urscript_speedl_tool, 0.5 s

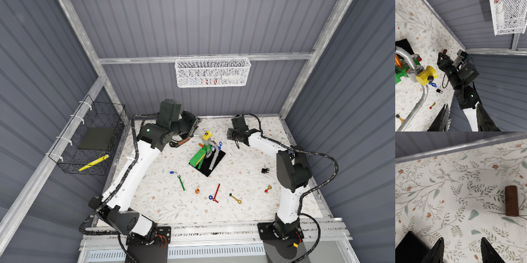R 204 788 629, -7 74 67, 99 15 -6, 44. L -5 513 471, 59 50 63, 44 -86 26, 34. Camera 898, -1 77 64, 100 1 0

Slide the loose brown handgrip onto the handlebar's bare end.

speedl(in_tool([0.035, 0.096, 0.069, -0.17, -0.21, -0.01]), a=5) # right
rq_move(136) # right
speedl(in_tool([0.000, 0.000, 0.000, 0.00, 0.00, 0.00]), a=5) # left
rq_move(161) # left
